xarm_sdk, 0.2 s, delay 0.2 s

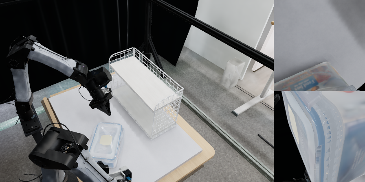R 183 -239 88, 36 85 -39, -25 -31 -92, 1. L 337 -22 85, 20 -54 -82, 69 -52 51, 0. Camera 64 -687 901, 40 61 -69, 84 -54 0
right.set_servo_cartesian([182.8, -238.8, 87.9, -112.9, 5.9, -25.4])
right.set_gripper_position(12)
left.set_servo_cartesian([337.0, -21.7, 84.8, 148.4, 15.5, 43.8])
left.set_gripper_position(0)

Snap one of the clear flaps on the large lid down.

right.set_servo_cartesian([179.0, -240.8, 76.3, -113.7, 6.7, -24.7])
right.set_gripper_position(0)
left.set_servo_cartesian([346.5, -22.6, 69.6, 148.5, 14.9, 45.4])
